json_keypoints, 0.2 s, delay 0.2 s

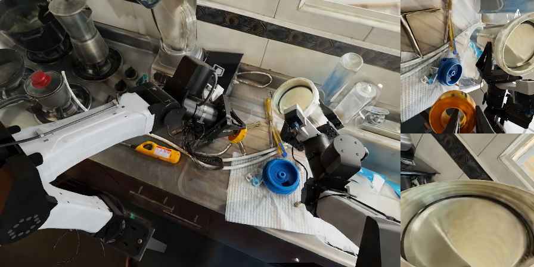R 442 -129 183, 90 42 -10, 37 -63 68, 87. L 319 13 199, 32 -74 -59, 34 -49 80, 20. Camera 14 -14 706, 44 19 -88, 38 -92 0
{"right": {"points": [333.5, -178.7, 195.6, 422.1, -95.1, 146.6, 461.5, -162.1, 219.6]}, "left": {"points": [280.6, 102.4, 269.8, 325.9, 3.5, 215.4, 312.4, 23.2, 183.1]}}

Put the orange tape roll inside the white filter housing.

{"right": {"points": [306.1, -190.5, 205.9, 392.4, -106.5, 160.9, 414.4, -133.9, 245.9]}, "left": {"points": [315.0, 75.5, 284.8, 360.6, -29.8, 248.3, 355.7, -23.5, 229.7]}}
